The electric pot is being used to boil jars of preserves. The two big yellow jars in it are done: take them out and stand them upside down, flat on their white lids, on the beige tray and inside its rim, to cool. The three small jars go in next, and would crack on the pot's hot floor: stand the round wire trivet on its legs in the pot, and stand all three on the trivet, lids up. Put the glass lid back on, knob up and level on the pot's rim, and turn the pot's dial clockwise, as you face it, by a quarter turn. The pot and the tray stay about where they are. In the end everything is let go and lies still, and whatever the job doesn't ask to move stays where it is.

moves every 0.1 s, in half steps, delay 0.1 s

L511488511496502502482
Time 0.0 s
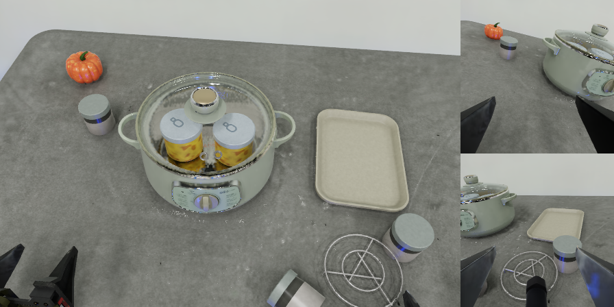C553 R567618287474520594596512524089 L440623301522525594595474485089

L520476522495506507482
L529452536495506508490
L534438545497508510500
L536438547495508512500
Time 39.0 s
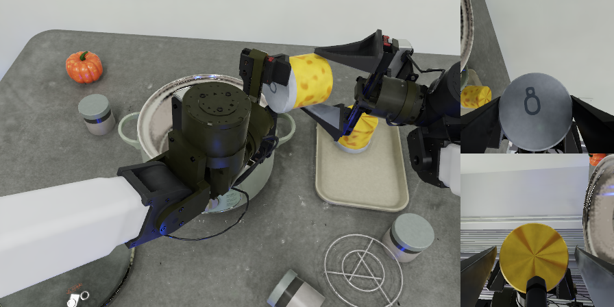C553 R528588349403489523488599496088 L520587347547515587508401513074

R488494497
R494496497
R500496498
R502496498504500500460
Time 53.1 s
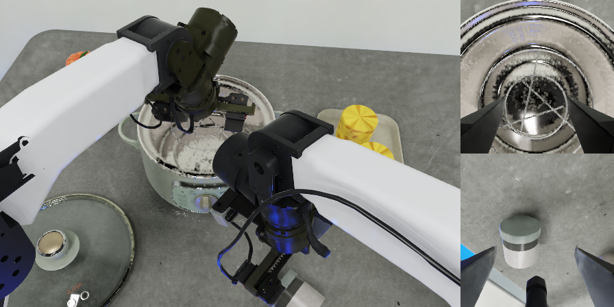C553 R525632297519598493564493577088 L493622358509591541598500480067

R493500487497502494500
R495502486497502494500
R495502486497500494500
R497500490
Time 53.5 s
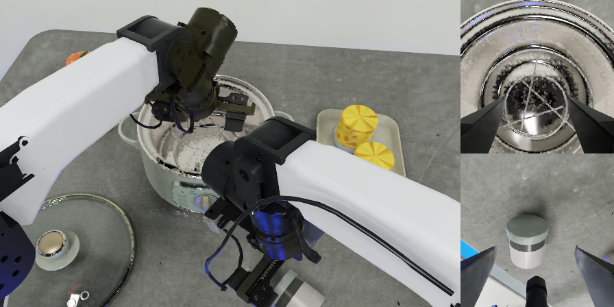C553 R524633295522597491564493577088 L493622358509591541598500480067

R500498496
hold
R502498498
R504498498
R504496498
R502498498
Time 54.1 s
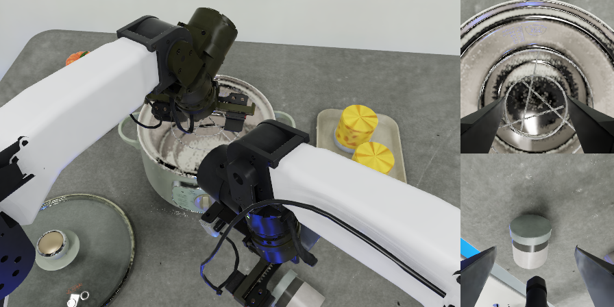C553 R523633295523597491564492577088 L493622358508591541598500481067

hold
hold
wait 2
R502516498498502496500 L498518500
R502532496493502495500 L498538500
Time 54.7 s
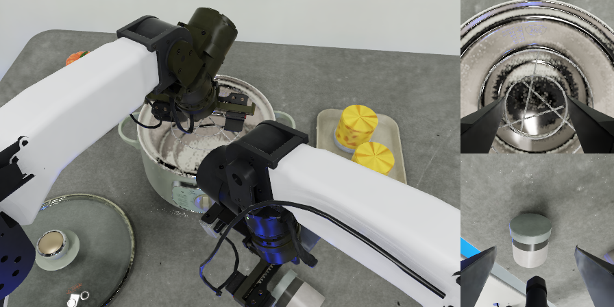C553 R523633294523597491564492576088 L493622358508591541598500481067

R499546494491502493500 L500552500
R498546496493502495500 L500550502
R498536498496502496500 L500538504
R498530498496502498500 L500532502
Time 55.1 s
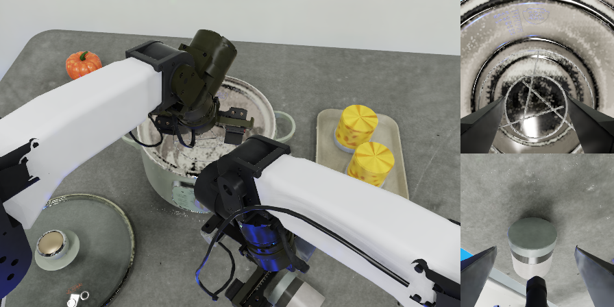C553 R524641293528595486564492576088 L493630358508591541598500481067

R498526498496502498500 L498530502
R498524500496502498500 L498526500
R498516500 L498518500
R498516500496502500500 L498518500
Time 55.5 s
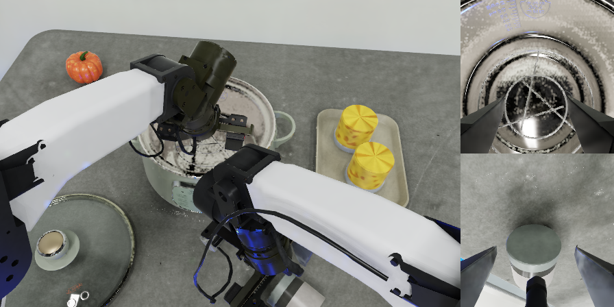C553 R524645293530594485565492576088 L493634358509591542598499481067

R498516500 L498520500
R498518498 L498524498
R498516500 L498526498
R498518500 L498524498
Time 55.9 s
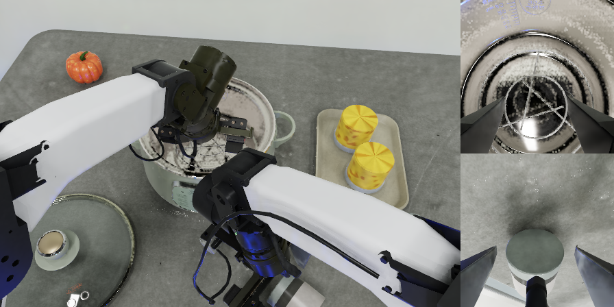C553 R524647293530594484565493576088 L493636358509590542598499481067

R498514498 L498518498
R500508498 L496512498
R500504498498500500460 L498510498496502502514
R500504498498500500460 L496510498496502502509
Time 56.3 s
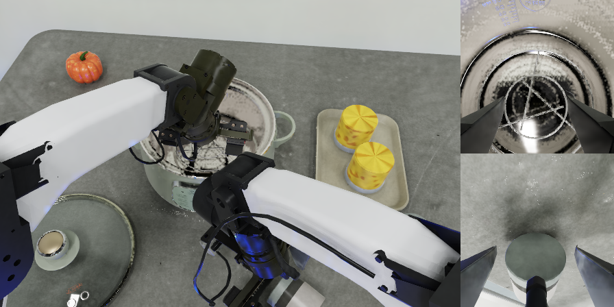C553 R523648293530594484565493576081 L493637358509590542598499481068

R500504500498500500460 L496510498496500502506
R500504500498500500460 L496512496
R500502498498500500460 L498510496
R500502498498502500460 L498504498
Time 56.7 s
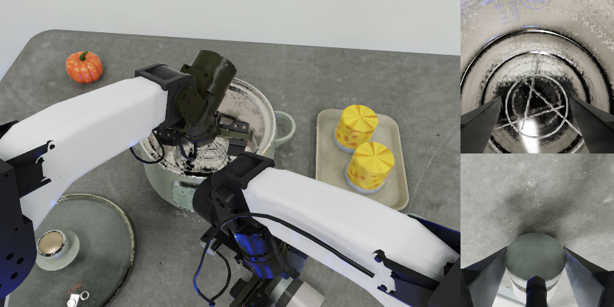C553 R523648293530594484565493576060 L493638358508591541598500480076

L500504498
hold
hold
hold
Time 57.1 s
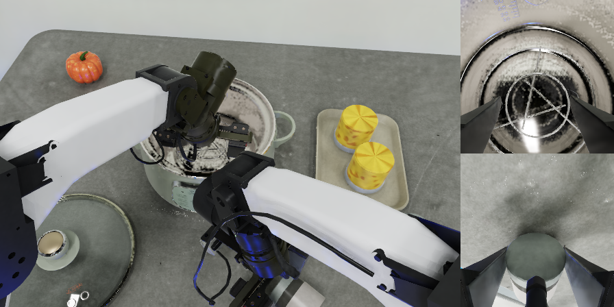C553 R523649293530594483565493576060 L492639358508591540598500480076

hold
R498486500502500502490 L500476500
R498470500 L500452500
R497452510512506505490 L500434498
R496436520523510506490 L498426496
R491430535529514509490 L488432499502498500500
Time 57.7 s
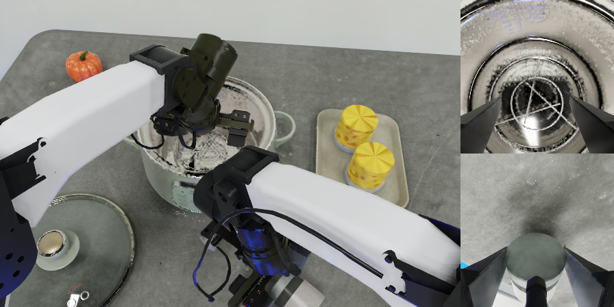C553 R523645294527595485567493574060 L493630359508591541598500480076

R490430543533516509490 L480444502502496500500
R488430549535516511490 L465454509502492500500
R487428555537518511490 L455456514504492502500
R492448543529512507490 L463470511502494502500
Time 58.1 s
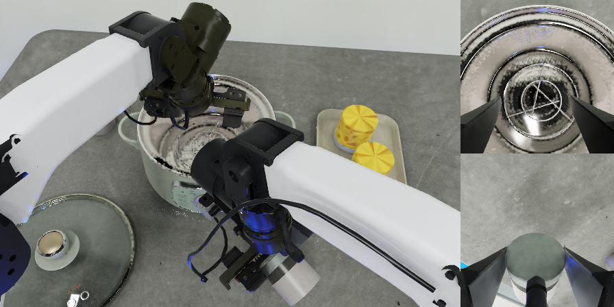C553 R519633301519598500575486565060 L489620360508590542598500483076

R492446543529512507490 L461472513504494502512
R490438549533516509490 L455470514504494500512
R494444543529512507490 L463472513504494500507
R494442543531514507490 L457474516504494500500
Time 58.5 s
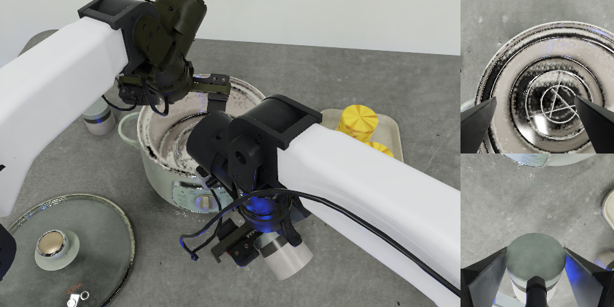C553 R517625307514598513580481556060 L481615363505590544599500488087

R488436549535516509490 L449476519504494502500
R492444545531514507490 L463480513504496500500
R490438545531514509490 L459482516506494499500
R488432549535516511490 L448484521506494499500
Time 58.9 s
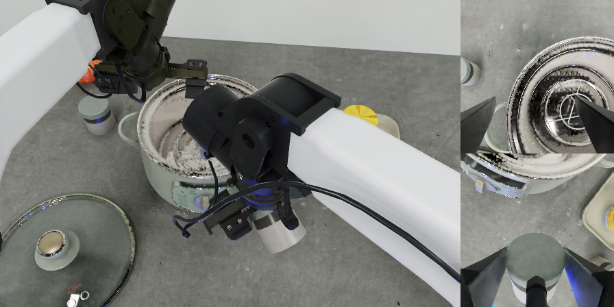C553 R515617314511596526586478546060 L473612366503589546600501493087

R490442541531512507490 L463488517504496500500
R490442545531512509490 L459492518504496500500
R487432553535516511490 L450494523506494499500
R490444545531514509490 L463496517506496497500
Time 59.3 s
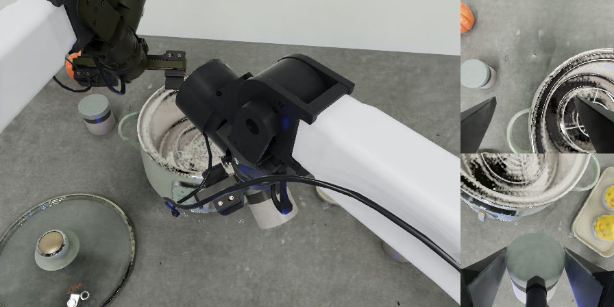C553 R513609321508592539590477537060 L464611369500588548600501497087

R488452549531514507490 L458498520506496497500
R483452560533516509490 L450502523506494499500
R479452576541518512490 L442514527508492499500
R479456580541520514490 L438520528508492499500
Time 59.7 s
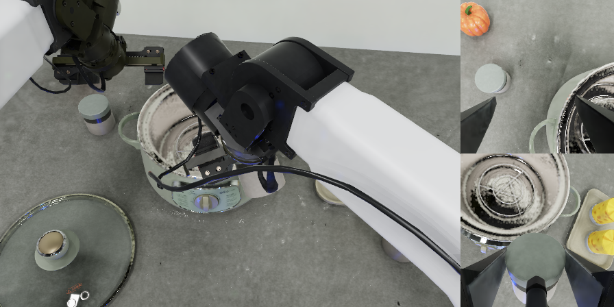C553 R509603330506585552594477526060 L455612373498587550600501502087

R477470582541520514490 L442524529508492499500
R477478582541522514490 L448526529508494499500
R479486582543522514490 L450534526508494499500
R481492580543522514490 L452542526508492497500
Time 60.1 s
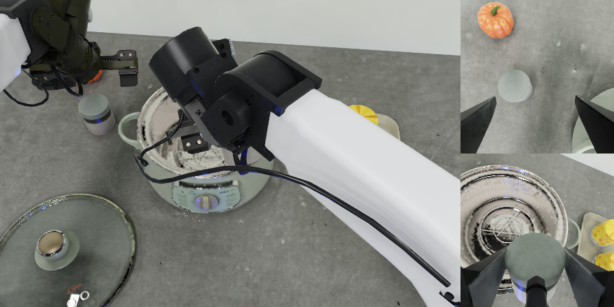C553 R504603343506574568597481512060 L442618377494585552600501509087

R481494580543522514490 L454544526508492497500
R481492580544522516490 L454544526510492499500
R493482553531516511490 L474526518508496499500
R494478545529516511490 L493506513
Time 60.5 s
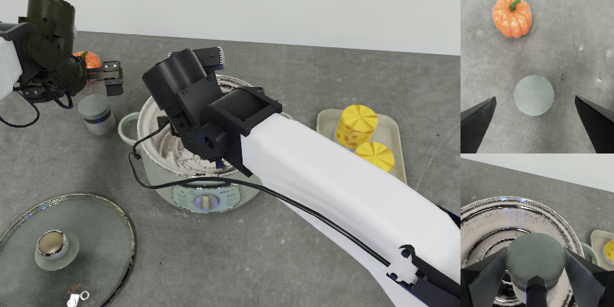C553 R499608355508560579599486500060 L433627381491583555599501515087

R494478547529516511490 L505496508
R490482549529516511490 L504496504
R497478532523512508490 L504496504
R500470528523512508490 L504496504
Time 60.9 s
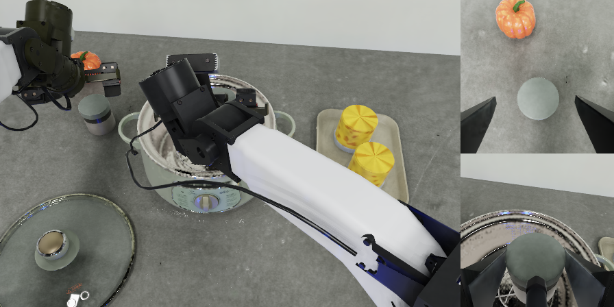C553 R497611362511552585599491493060 L432627382491583555599500515087

R501470530523512508490 L502498502
R500476528521512506490
R502478524517512507490
R502470522519510506490
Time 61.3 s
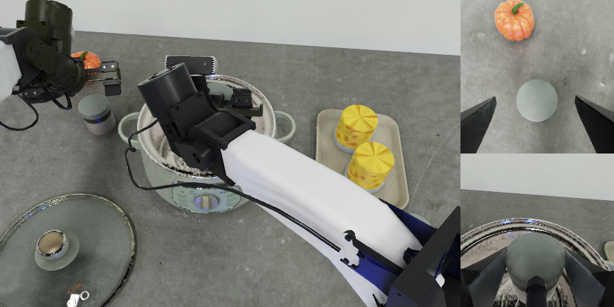C553 R496612366512547588599494489060 L432627382491582556599500515087

R502470522519510506490
R502472522517510507490
R504474518515510507490
R505472514514508505490
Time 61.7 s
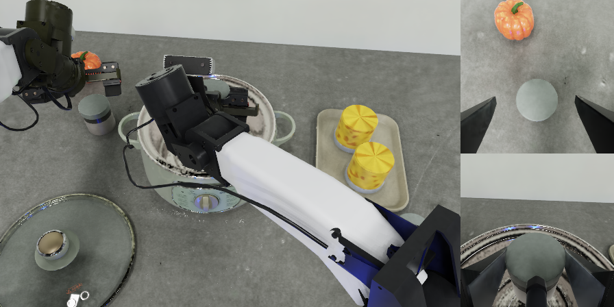C553 R495613369513543589599497487060 L432627382492582556599500515087

R507468509512508505490
R507468507510508503490
R508472505510508503490
R508474503510506503490
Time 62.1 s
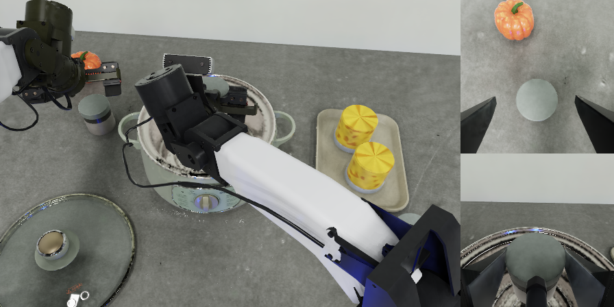C553 R495613370514541590599498486060 L432627382492582556599500515087

R508474503508506503490
R504472504506504503490
R504476502506504501490
R502488500
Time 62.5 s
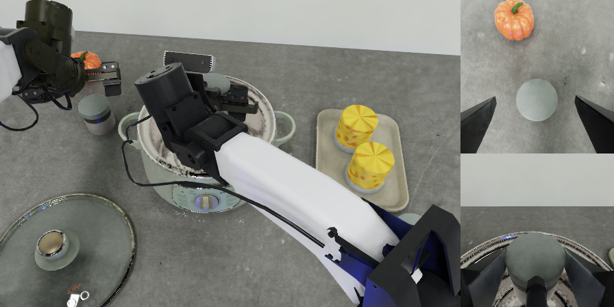C553 R495610370515539591599499484060 L432627382492582556599500515087

hold
hold
hold
R498516500 L501514508
R496532500 L499526516
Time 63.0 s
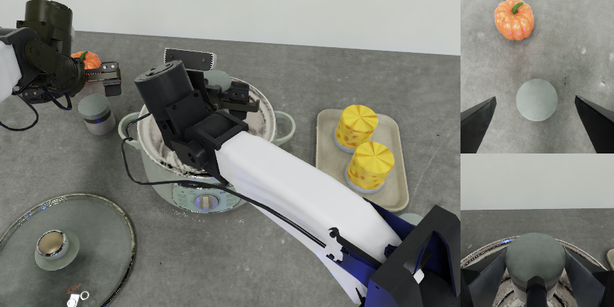C553 R496609371516537591598499483060 L432627382492582556599500515087

R498546500 L499542516
R498550502 L499548514
R498548502 L499542510
R498540502 L499538506
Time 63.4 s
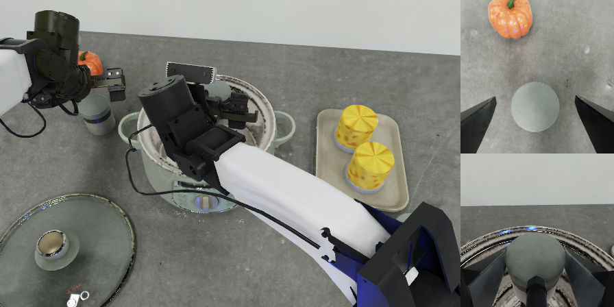C553 R496616370516537591598500483060 L432634385492582556599500515087

R498530502 L498530504
R500526502 L498526502
R500526500 L498522500
R500524500 L500520500
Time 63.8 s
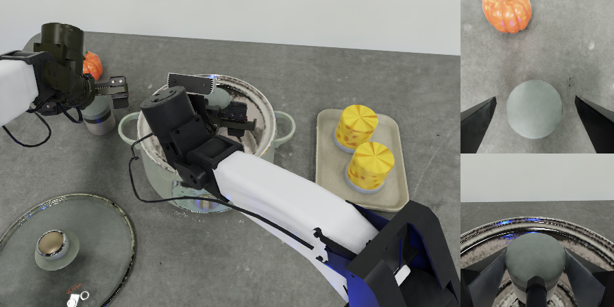C553 R495620371516537592598500483060 L432638385492582557599500514087

R500518500 L500514502
R500514500 L498510500
R502512500498498500514 L498508500498500500460
R502512500498498500512 L500508500498500500460
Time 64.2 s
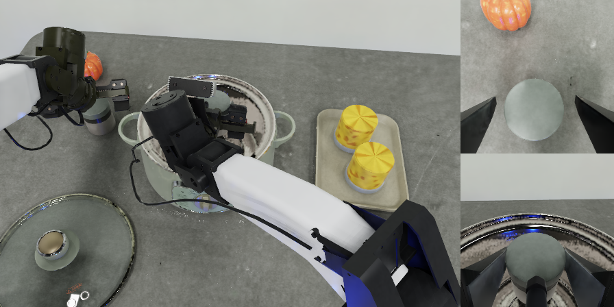C553 R495621371516537592598500483060 L432640385492582557599500514080

R500510500498498500509 L500508500498500500460
R500508500 L500506500498500500460
R500510500 L498506498498500500460
R500510500 L498506498498500500460
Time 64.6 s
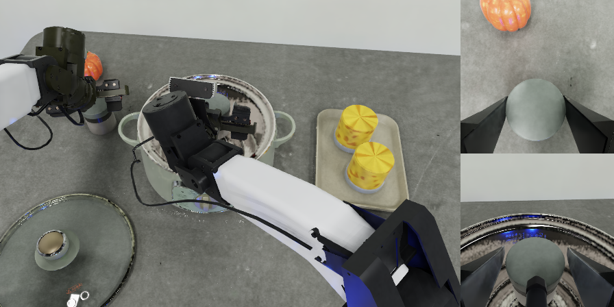C553 R495621371516537592599501483070 L432640385492582557599500514060

R500490498 L500490498
R500466498 L502472498
R509450493498498500500 L507454493498506500490
R517444486496498500500 L512438497502510500490
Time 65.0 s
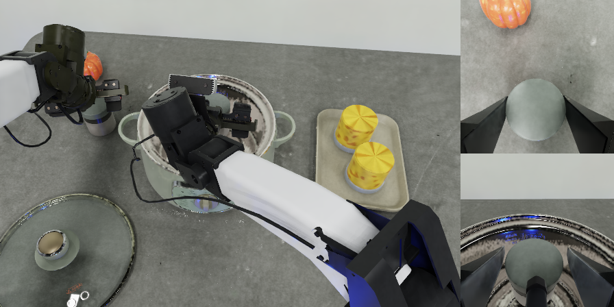C553 R496619370515538591599499484070 L433639384492584554599500514060

R534454475492498501500 L518422494506514499490
R547468466488496499500 L524414494506516499490
R557474461488496501518 L529416489506516499490
R559474461490496503518 L533420487504516500490
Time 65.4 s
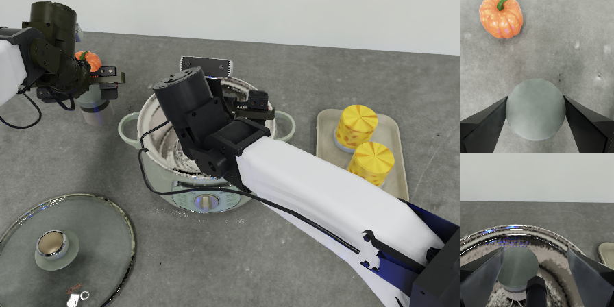C553 R502610365513543589599498486074 L435628383497584555600500506060

R551480463490496503510 L529428489504514500490
R551488461490496501500 L529428487504514500490
R554496457490496501500 L529426485504516500490
R553498461490496501500 L531426485504514500490
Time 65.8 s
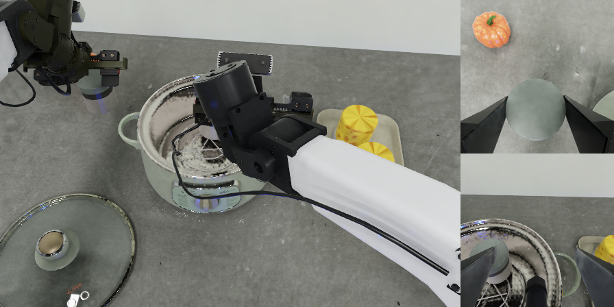C553 R514606357511549587599498488088 L440617380502584554600500497060

R553504463490496501500 L533432483506514499490
R557512461490496501500 L536438481504514500490
R553514461490494501500 L537442483504514500490
R551514463492494503500 L538448481504512500490
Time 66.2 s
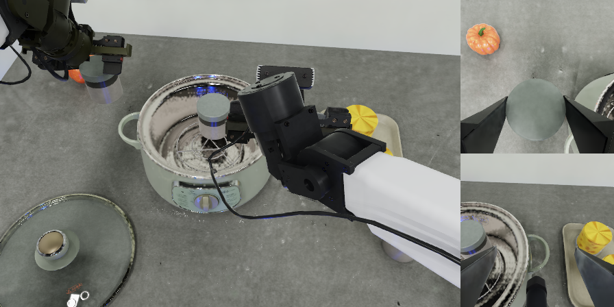C553 R525608349509555583599498490088 L446607377506584554599500489060

R551516463492494503500 L540458478504512500490
R549516466492496501500 L538460481506512499490
R549516466494496501500 L540464480506512499490
R553518461492494501500 L544470478506510499490
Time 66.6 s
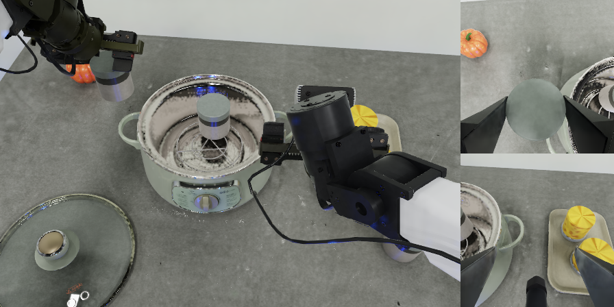C553 R536612341507560580600498492088 L453602373510584553598500481060

R549518466492494503500 L544478478504510498490
R549516466492494503500 L544484478504510498490
R551518461492494501500 L542488476506510497490
R549516464494494501500 L542486480506510497490
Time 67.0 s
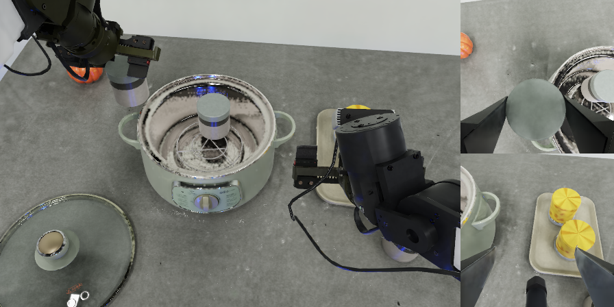C553 R547616334505565576600499495088 L461602368514584552597500475060

R549518464492494501500 L545484484508510497490
R553518463492494501500 L545488482508510497490
R549518466492494501500 L543490482508510497490
R549520464492494501500 L543490482508510497490
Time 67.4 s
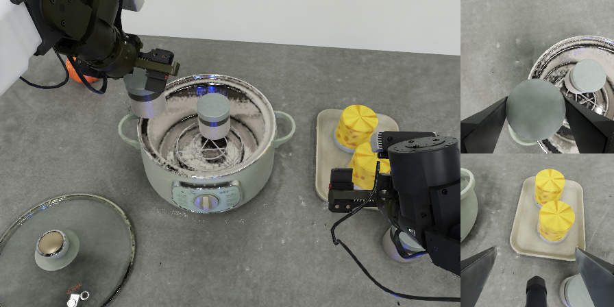C553 R557620326503569572600499497088 L469603363517585550595500468060

R549520462492494501500 L543492484508508497490
R547516464492494501500 L541490484508508497490
R526508478494494501500 L528486494508506497490
R521508482496494500500 L520486496508504497490
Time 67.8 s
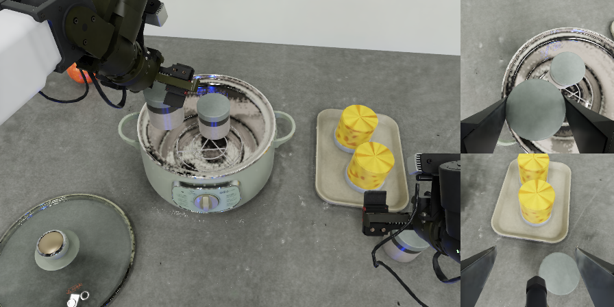C553 R567624320501573568600500499088 L477605359521584549592499462060

R522508482496496500500 L520486496508504497490
R522508482 L522488494506504497490
R517504484498496500500 L518486496506502497490
R513504489 L514484499508502497490
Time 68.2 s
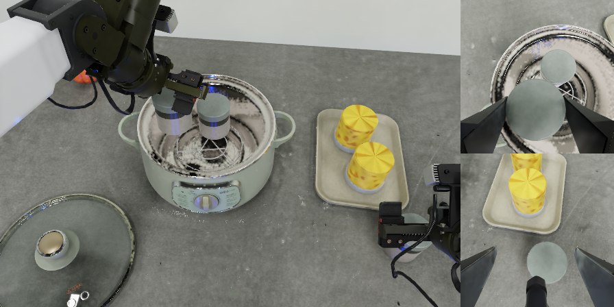C553 R572626316500575566600500500088 L480607358522584549591499459060

R511502491498496500500 L512484499508502497490
R509502491 L512484501508502497490
R509502491 L510482501508500497490
R509502491498498500500 L510484499506500497490
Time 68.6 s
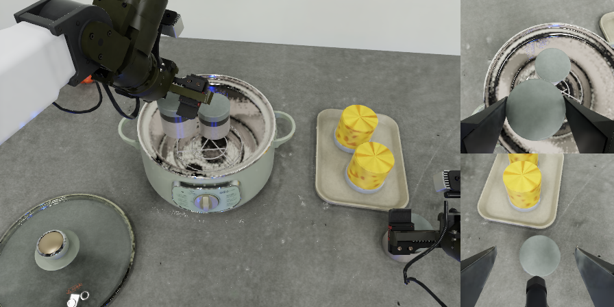C553 R574627314499576565600500501088 L482607357523584549591499458060

R507500493 L510482501506500497490
R502498496 L506482503506500497490
R498496500 L502482504508500497490
R498496500 L502482504506500497490
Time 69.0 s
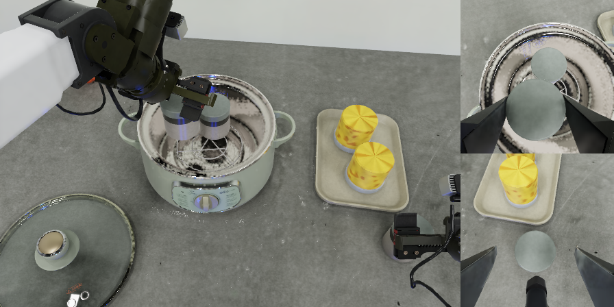C553 R576628313500577564600500501088 L483608356524584548590499457060

R498496500 L502480504506500497490
R498496500 L502480504506500497490
L502486504
L502488504
